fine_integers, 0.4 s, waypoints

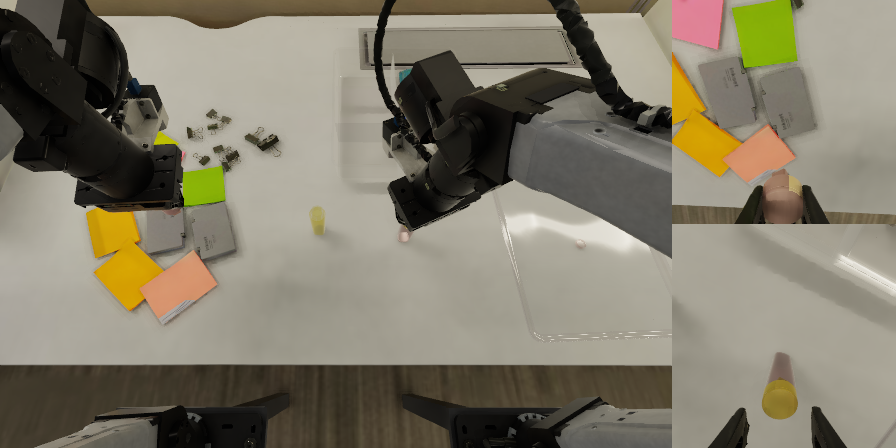R 304 -86 98, 16 8 -98, 43 -90 0, 42. L 288 248 161, 16 2 -99, 6 -100 -1, 25. Camera 82 27 541, 41 1 -91, 0 -100 -1
30351,-8603,9843,-30119,-6726,-2718,4245,28828,24830,16127,-31194,-896,-2539,2510

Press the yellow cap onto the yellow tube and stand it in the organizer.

30400,-8570,8005,-30194,-6734,-2285,4352,28883,24797,16194,-31263,-699,-2482,0
